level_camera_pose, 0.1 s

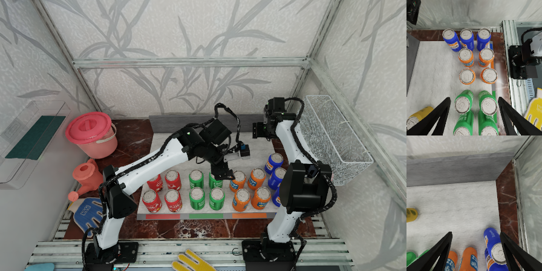R 274 673 572, 3 87 50, 100 0 -7, 80. L 99 629 366, 60 80 3, 3 2 -100, 77. Camera 877, -1 77 64, 100 1 0
R568668393503587550600500493080 L525657342560580503503502400077

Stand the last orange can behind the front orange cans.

R568668393503587550600500494081 L522660341556583502504499400077
